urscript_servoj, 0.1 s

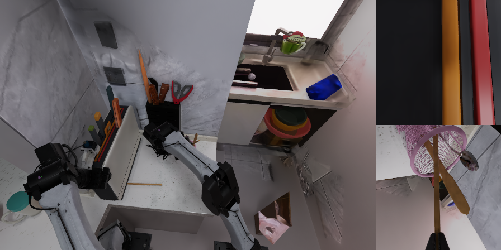R joints 49 127 122 -88 47 -51, 368 5 189, 53 -51 -68, 85 33 41, 5. L joints 43 57 67 -79 18 37, 176 322 233, 45 0 -89, 3 -100 1, 80. Camera -50 -3 851, 62 3 -78, 9 -100 3
servoj([0.8541, 2.2206, 2.1244, -1.5327, 0.8243, -0.8988]) # right
rq_move(242) # right
servoj([0.7440, 1.0022, 1.1697, -1.3825, 0.3100, 0.6468]) # left
rq_move(39) # left

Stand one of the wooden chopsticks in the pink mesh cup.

servoj([0.8445, 2.3234, 2.1923, -1.5772, 0.8109, -0.9146]) # right
rq_move(255) # right
servoj([0.7431, 0.9829, 1.2053, -1.3186, 0.3726, 0.6450]) # left
rq_move(151) # left
